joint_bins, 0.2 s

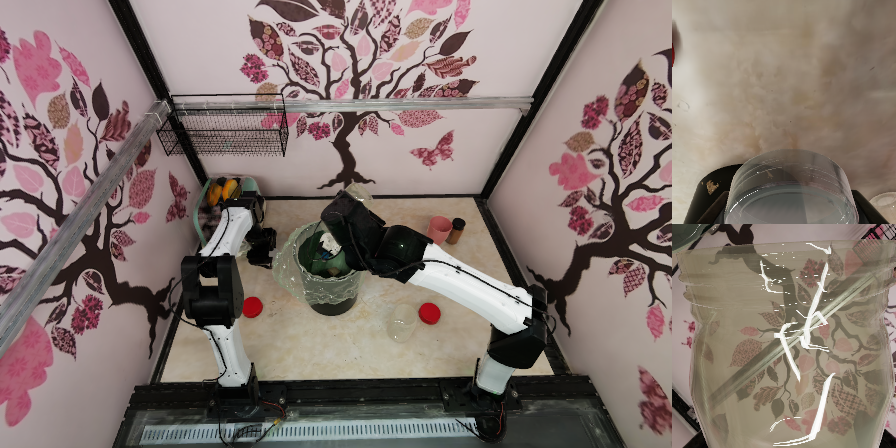R joints 62 102 115 -43 59 -112, 333 24 404, 96 0 -27, 18 74 64, 74. L joints -1 112 96 -71 11 -87, 381 274 116, 5 -18 -98, 100 -5 6, 66. Camera -131 73 881, 65 -1 -76, -2 -100 0

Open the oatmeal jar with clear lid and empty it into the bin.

132 141 144 116 138 117 94 123 139 122 140 118 121 70
